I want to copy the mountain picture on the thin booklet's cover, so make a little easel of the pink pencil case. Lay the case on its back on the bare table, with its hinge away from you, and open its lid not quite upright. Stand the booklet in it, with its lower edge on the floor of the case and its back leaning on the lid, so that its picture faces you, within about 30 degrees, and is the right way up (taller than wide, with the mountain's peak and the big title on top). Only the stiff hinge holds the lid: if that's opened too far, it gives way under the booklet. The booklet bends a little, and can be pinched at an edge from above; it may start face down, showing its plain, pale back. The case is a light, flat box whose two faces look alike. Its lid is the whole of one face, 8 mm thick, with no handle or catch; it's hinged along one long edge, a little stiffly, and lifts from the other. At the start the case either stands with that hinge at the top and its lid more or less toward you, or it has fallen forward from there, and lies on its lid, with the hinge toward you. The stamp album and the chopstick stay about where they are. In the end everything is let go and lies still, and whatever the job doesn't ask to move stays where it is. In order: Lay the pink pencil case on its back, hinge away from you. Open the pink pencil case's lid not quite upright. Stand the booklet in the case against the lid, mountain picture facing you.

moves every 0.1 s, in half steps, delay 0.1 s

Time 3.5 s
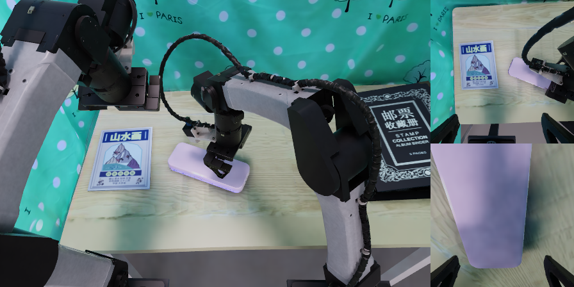C552 R502663360503600499544499590093 L458605353499590544600502499093

R489502496496494499500
R491500497
R493500495
R493502495
R493502495
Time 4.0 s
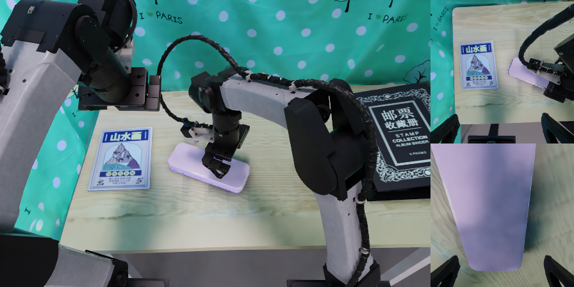C552 R502664360503600499542499591093 L458605353499590544600502499093

R493502495
R497500494
R497500496
hold
hold
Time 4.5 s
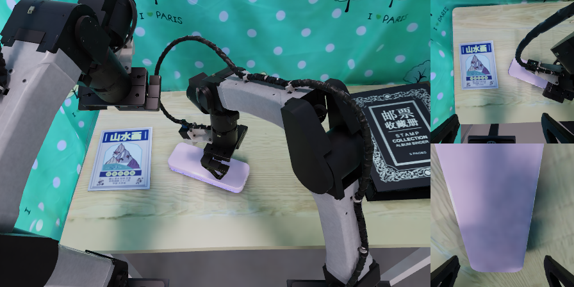C552 R501664359504600498541500591093 L458605353499590544600502499093

hold
R497502494
R498506488
R498512486
R501518484
R504524487
R503526493
